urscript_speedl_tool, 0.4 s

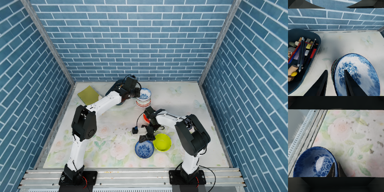R -17 829 318, -57 74 -37, -34 20 92, 9. L -52 734 643, 26 68 68, 96 -20 -17, 40. Camera 883, 0 77 64, 100 0 0

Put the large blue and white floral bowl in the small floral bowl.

speedl(in_tool([0.107, -0.021, -0.172, -0.30, 0.06, 0.36]), a=5) # right
rq_move(255) # right
speedl(in_tool([0.000, -0.019, -0.145, -0.12, 0.19, 0.16]), a=5) # left
rq_move(142) # left
